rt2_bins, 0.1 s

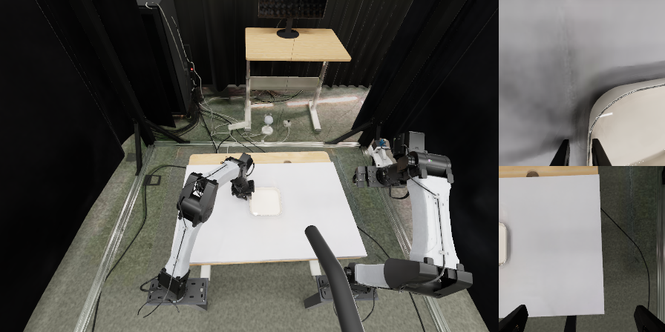R 279 -360 333, 45 -2 -89, -2 -100 0, 95. L 383 48 39, -7 -29 -95, 0 -96 29, 21. Camera -121 70 924, 62 -3 -79, -2 -100 2

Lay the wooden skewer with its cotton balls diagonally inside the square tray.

0 128 128 128 128 128 128 0 128 138 131 132 124 124 195
